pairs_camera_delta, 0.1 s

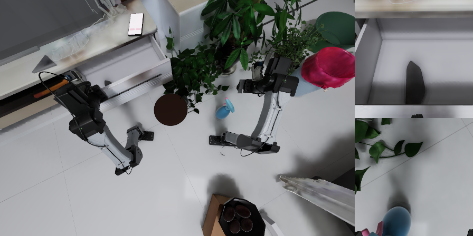R 385 -170 638, 6 -21 98, 100 4 -6, 92. L -388 -136 536, -39 -63 67, 88 -46 9, 1. Camera 882, -4 -26 -97

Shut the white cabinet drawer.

R: position x=+0 y=+0 z=+0 | L: position x=+9 y=+21 z=+20 rotation rx=+0.0 ry=-0.2 rz=+0.3 grip=-1
